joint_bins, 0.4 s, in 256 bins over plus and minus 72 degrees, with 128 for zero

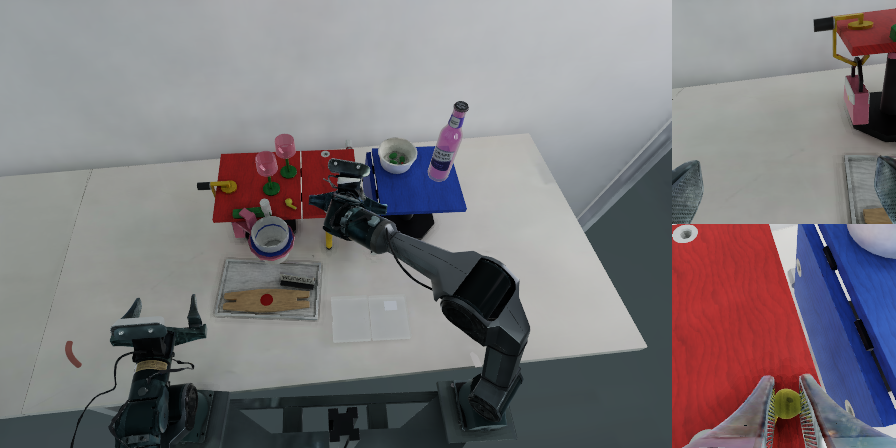R joints 46 109 -87 -44 56 79, 405 -54 198, 69 -14 -71, -20 -98 0, 16. L joints 10 0 2 6 19 3, 181 326 173, 97 10 -23, 7 -99 -11, 100. Camera -123 11 916, 54 -3 -84, -4 -100 1

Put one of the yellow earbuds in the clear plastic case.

135 105 163 123 95 110 0 128 128 128 128 128 128 255
